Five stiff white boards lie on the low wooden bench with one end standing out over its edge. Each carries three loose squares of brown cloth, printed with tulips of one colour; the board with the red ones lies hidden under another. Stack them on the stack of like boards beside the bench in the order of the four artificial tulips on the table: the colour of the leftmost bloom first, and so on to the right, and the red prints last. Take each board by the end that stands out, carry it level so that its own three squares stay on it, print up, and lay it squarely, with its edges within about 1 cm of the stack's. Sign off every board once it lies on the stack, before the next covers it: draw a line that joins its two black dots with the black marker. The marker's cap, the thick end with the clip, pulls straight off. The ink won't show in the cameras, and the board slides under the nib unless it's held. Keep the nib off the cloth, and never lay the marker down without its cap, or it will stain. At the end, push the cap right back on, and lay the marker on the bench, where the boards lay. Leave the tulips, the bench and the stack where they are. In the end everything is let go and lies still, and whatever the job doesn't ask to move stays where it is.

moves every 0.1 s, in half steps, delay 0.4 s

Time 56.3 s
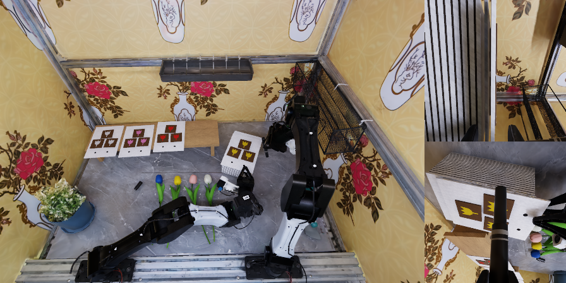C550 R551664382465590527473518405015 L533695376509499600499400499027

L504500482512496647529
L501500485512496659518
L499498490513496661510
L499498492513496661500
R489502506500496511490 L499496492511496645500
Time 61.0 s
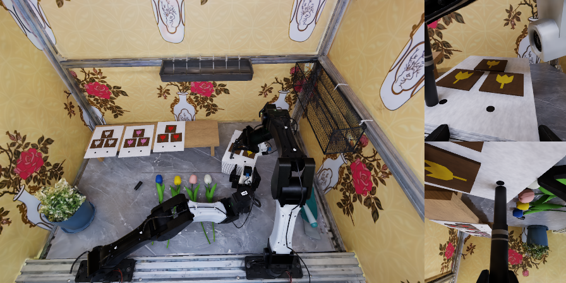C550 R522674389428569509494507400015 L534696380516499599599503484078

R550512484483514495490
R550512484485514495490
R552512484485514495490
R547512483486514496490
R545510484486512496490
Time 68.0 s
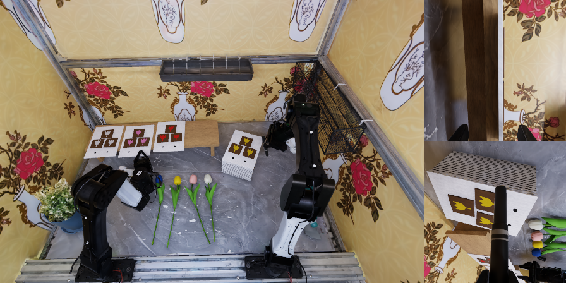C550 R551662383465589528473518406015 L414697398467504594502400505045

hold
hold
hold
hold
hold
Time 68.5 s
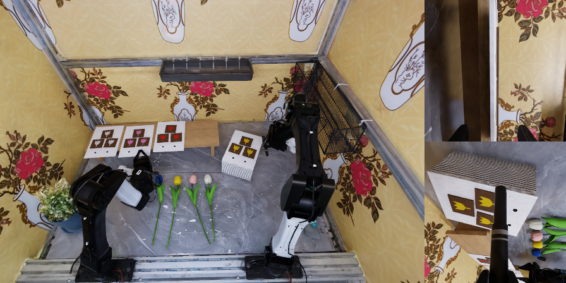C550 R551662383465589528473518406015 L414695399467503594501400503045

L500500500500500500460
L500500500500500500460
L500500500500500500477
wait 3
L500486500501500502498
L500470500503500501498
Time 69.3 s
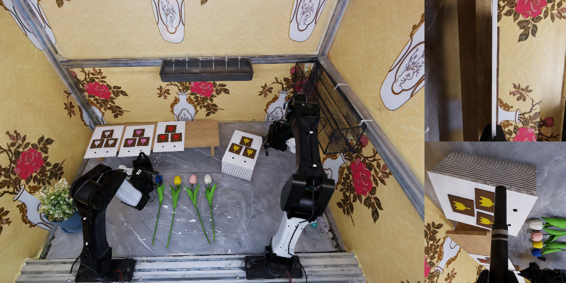C550 R551662383465589528473518406015 L414695399467503594500400503003

L504444501504500501498
L507426502506500500498
L531434497507502502498
L555452493503504503498
L595496485496508506498
L615522483490508508498
L626522479492506507498
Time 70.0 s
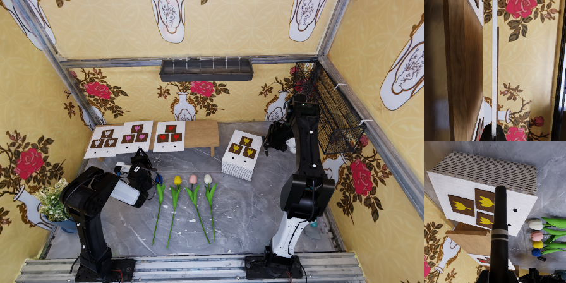C550 R551662383465589528473518406015 L415686399468499595499400499003

L626526479492504507498
L624528477492502507498
L619524477494502506498
L619524477494502508498
L621526476494502508498
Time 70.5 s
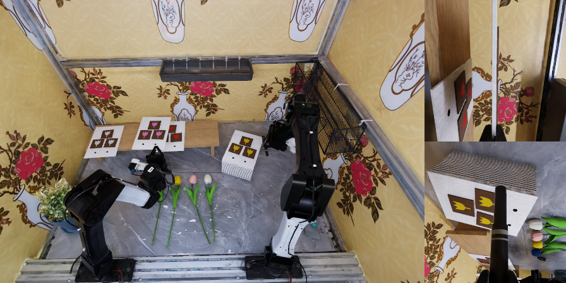C550 R551662383465589528473518406015 L438681396479498598499400498003

L624526477494502508498
L624528477494504508498
L624530477495504510498
L623532475493504511498
L620534474494506513498
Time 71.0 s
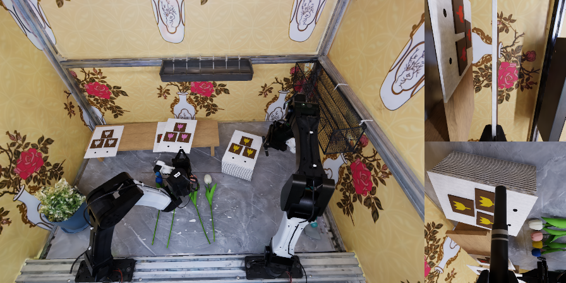C550 R551662383465589528473518406015 L466681391487497599498400497003

L620536472496506512498
L615538472496506512498
L615542472496506512498
L612542469498508511498
L609542467498508511498
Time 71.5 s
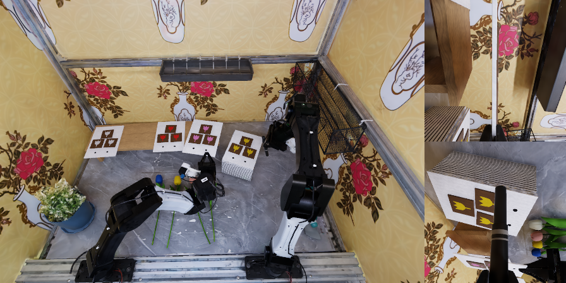C550 R551662383465589528473518406015 L494680386495496600497400496003

L607544466500510513498
L605544467500510513498
L585552472498508513498
L567560478498506513498
L536568489496500514498
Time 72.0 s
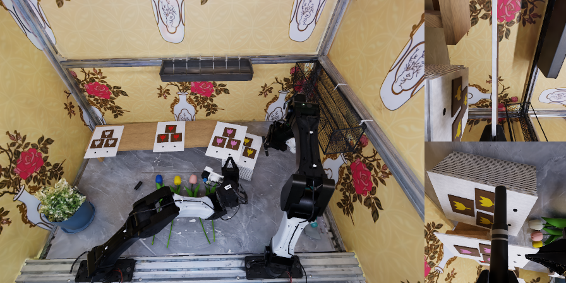C550 R551662383465589528473518406015 L518681380504494600495400494003

L516570498498498511498
L503552501497496510498
L496528501498496507498
L496516499
L496516499
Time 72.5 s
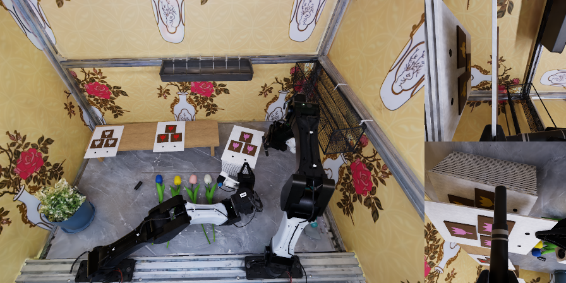C550 R551662383465589528473518406015 L533685376509493599496400493003

L496516499
L496516499
L497516499
L496516499
L497514499
L500514500
L500514500
L502512499
L502510499
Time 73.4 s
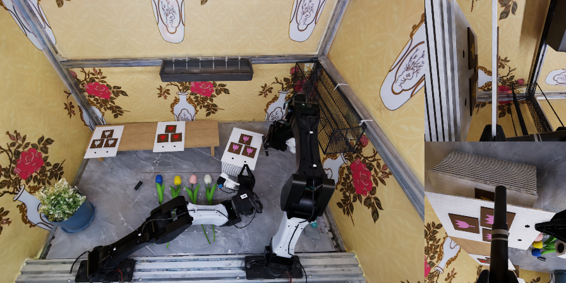C550 R551662383465589528473518406015 L533687376508494599498400494003

L502504499
hold
L502496499
L502496499
hold
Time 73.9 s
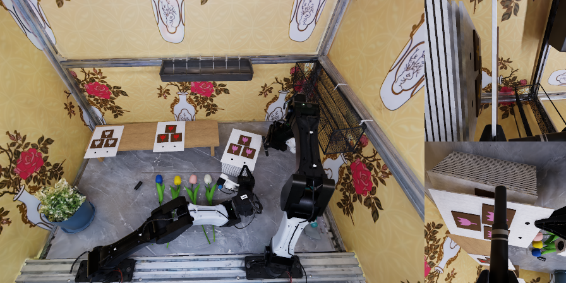C550 R551662383465589528473518406015 L532690376508494600500400494003

hold
hold
hold
L498510501496500501498
L497520499494498502498
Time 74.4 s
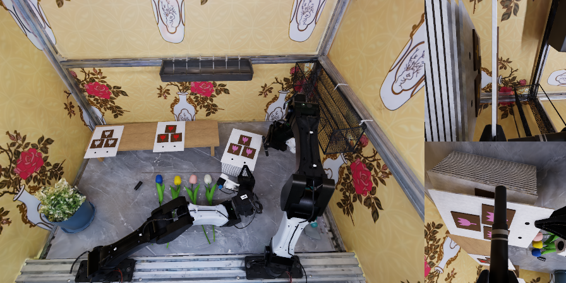C550 R551662383465589528473518406015 L532689376508494600499400494003

L496530501490498501498
L496536501488496502498
L496532501491498503498
L498522501492498503498
L498516501495498504526
L497512499497498503526
L497510499497498503519
L497508499
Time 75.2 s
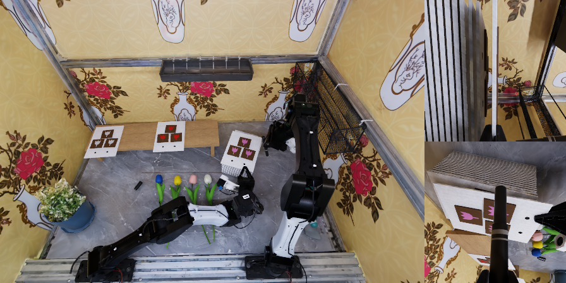C550 R551662383465589528473518406015 L532692376507497600499400497003

L497508499
L497506499
L502504493500500523525
L504504486501500544525
L505504483506498587535
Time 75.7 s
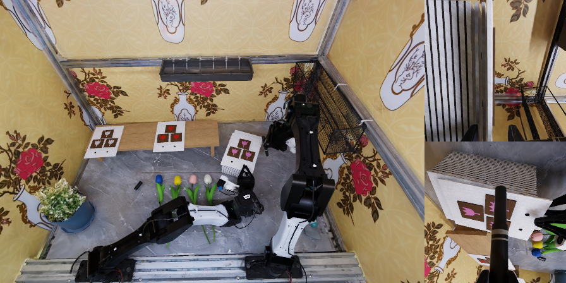C550 R551662383465589528473518406015 L532693376507499600500400499027

L503502484508498623523
L502502487510498647529
L499502490510496660518
L497502492509496662510
L498502494511496662500
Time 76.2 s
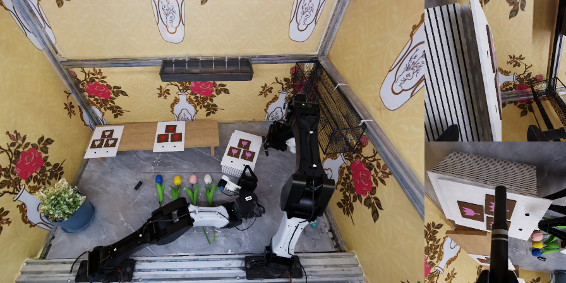C550 R551662383465589528473518406015 L533694374507500600523403498067

R489504504500496511490 L498500494509498645500
R480506509497492522490 L499500496508498629500
R450508516495484546490 L494498508506498589500
R422506519494474566490 L490498520505498556500
R409510511492472573490 L490498527502502529500
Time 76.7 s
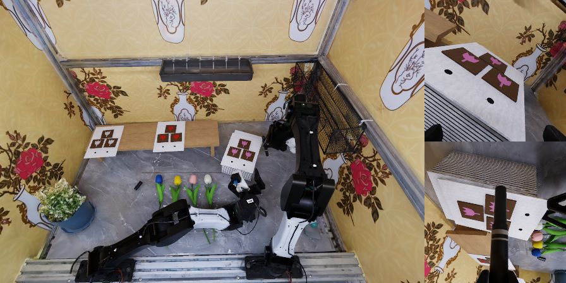C550 R551662383465589528473518406015 L533694372506500600590457494090

R405508506492472573490 L494496530503504514500
R416504502495478557490 L498498535503508508500
R429508502497482546490 L501496538502512506500
R441508500501488532490 L506496536501514502500
R452506502504492522490 L510498535503516501500
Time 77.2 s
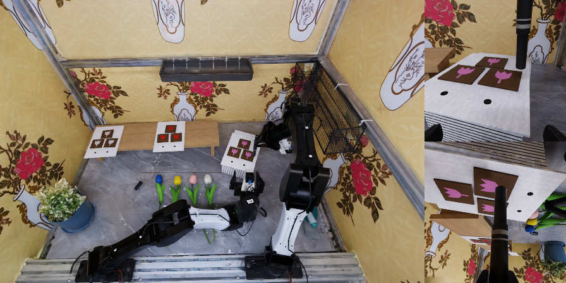C550 R541666387440578519478507403015 L533695372507500600600501493090

R464508506505496513490 L504496530503512501488
R469508509504498511490 L499496528502508499488
R481502507503500509490 L500496519502506499492
R489494504503502509490 L502496512
R494490500501502508490 L503496508
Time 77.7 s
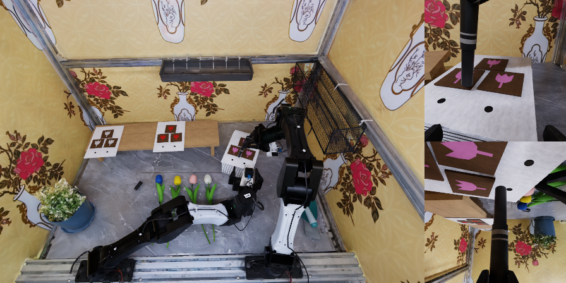C550 R531670388425565512486503401015 L533695378511500599599504489088

R494492496499502509490 L501496508
R494492494499500509490 L501496508
R494492494499500509490 L501496508
R494492494499500509490 L501496508
R495492493498500507490 L500496506
